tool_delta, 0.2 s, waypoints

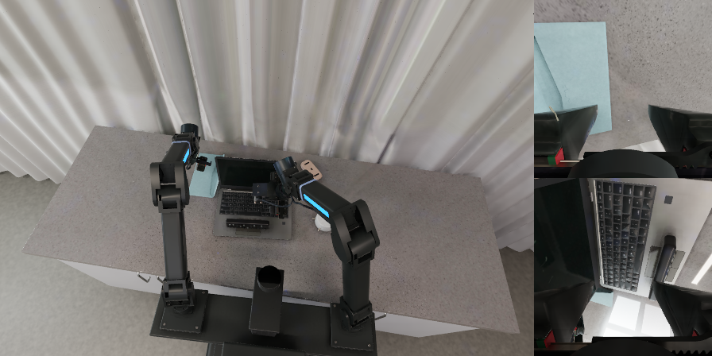R 41 961 501, -35 90 25, -1 26 -96, 71. L -296 1031 679, -24 94 25, -95 -28 11, 61. Camera 1128, 2 86 52, 100 -2 0

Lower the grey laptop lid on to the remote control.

R508475479510509494501 L500500500500500500499
